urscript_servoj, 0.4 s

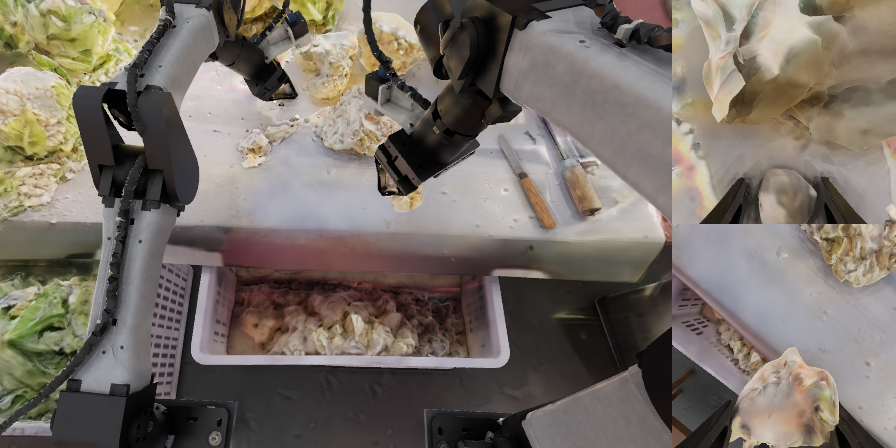R joints 18 101 83 -64 -12 -20, 324 -88 135, 6 24 -97, 63 -76 -15, 68. L joints -3 164 154 -58 29 51, 600 111 14, 29 -51 -81, -87 -50 0, 53. Camera 49 -5 570, 42 1 -91, 4 -100 0
servoj([0.3190, 1.7594, 1.4465, -1.1248, -0.2124, -0.3443]) # right
rq_move(68) # right
servoj([-0.0591, 2.8560, 2.6825, -1.0179, 0.5105, 0.8910]) # left
rq_move(109) # left

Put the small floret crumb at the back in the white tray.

servoj([0.5502, 1.5608, 0.9617, -0.8300, -0.1414, -0.7916]) # right
rq_move(81) # right
servoj([-0.0589, 2.8614, 2.6925, -1.0431, 0.5028, 0.8880]) # left
rq_move(156) # left
